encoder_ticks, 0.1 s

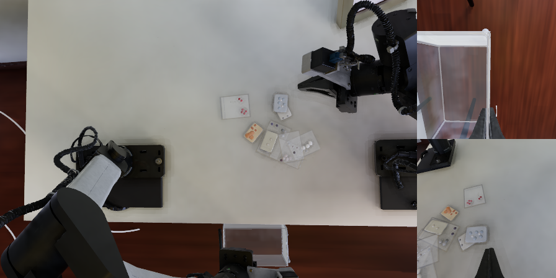R joints 33 72 11 14 -45 -28, 138 -79 49, 3 85 -52, 99 -11 -13, 0. L joints -134 111 58 -28 -10 -43, -220 40 -27, 2 -23 -97, -100 0 -2, 3. Camera 5 5 709, 6 16 -99, -1 -99 -16
2423,2867,2172,2212,1540,1733,0,526,3310,2708,1728,1937,1556,3

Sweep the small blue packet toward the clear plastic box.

2440,3090,2125,2624,1501,1749,0,554,3301,2664,1806,1909,1596,0
